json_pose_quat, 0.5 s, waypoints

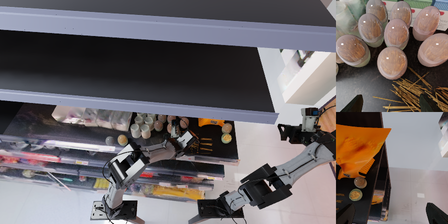R 273 -524 313, 83 1 -56, -1 -100 -3, 92. L 360 -37 76, 77 11 -63, 12 -99 -2, 72. Camera -99 8 981, 56 -2 -83, -1 -100 1
{"right": {"position": [0.273, -0.524, 0.313], "rotation": [0.010, -0.882, 0.011, -0.471], "gripper": 0.092}, "left": {"position": [0.360, -0.037, 0.076], "rotation": [0.036, -0.902, -0.051, -0.427], "gripper": 0.072}}

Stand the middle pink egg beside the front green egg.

{"left": {"position": [0.418, -0.030, 0.039], "rotation": [0.051, -0.894, -0.085, -0.437], "gripper": 0.073}}
